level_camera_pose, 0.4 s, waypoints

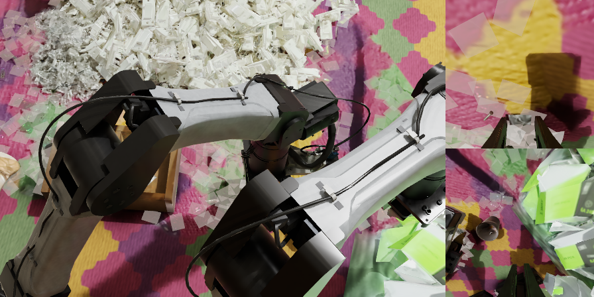R 225 688 279, -2 100 -1, 62 0 -78, 9. L 67 854 385, -1 100 -1, 11 0 -99, 32. Camera 870, 0 88 47, 100 0 0
R556672320498600499562500422009 L517713346499600499511500401032

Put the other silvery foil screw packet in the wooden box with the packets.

R556672320498600499562500422008 L517714346498600499511499401033
